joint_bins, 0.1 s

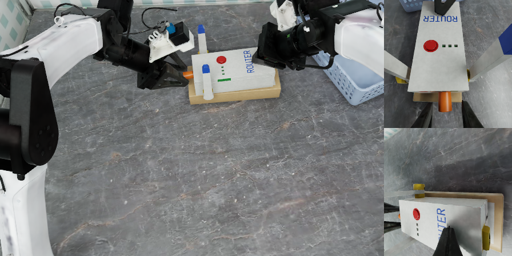R joints 21 127 102 -33 -24 29, 491 -49 101, 32 55 -77, 7 -83 -56, 0. L joints -9 130 102 -47 46 69, 461 112 85, 7 -74 -67, -99 -12 2, 35. Camera -1 5 713, 47 11 -88, 6 -99 -9

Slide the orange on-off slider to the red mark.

128 127 129 127 128 128 0 132 126 128 124 130 132 99
